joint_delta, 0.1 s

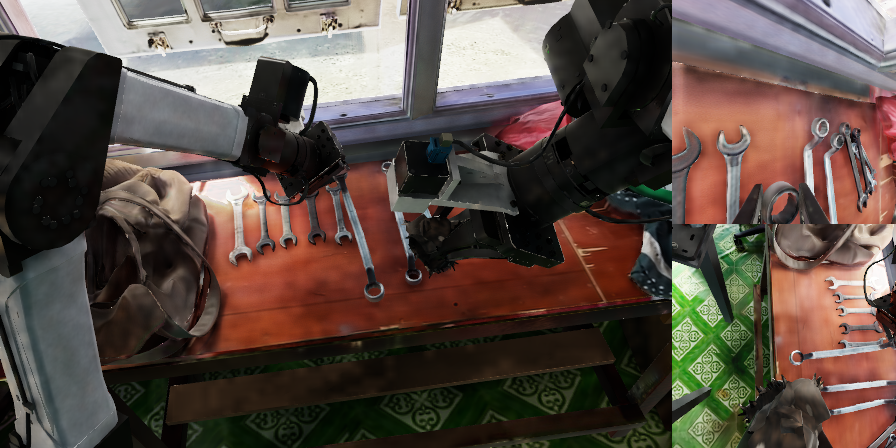R joints 12 74 72 -74 -37 -90, 220 -80 221, 6 63 -78, 95 20 23, 25. L joints -15 112 69 -5 13 -48, 473 66 66, 57 -38 -73, 27 -75 60, 24. Camera -63 -49 558, 65 15 -75, 16 -99 -6

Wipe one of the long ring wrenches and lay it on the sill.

R522521520507503517475 L535390343707560400476
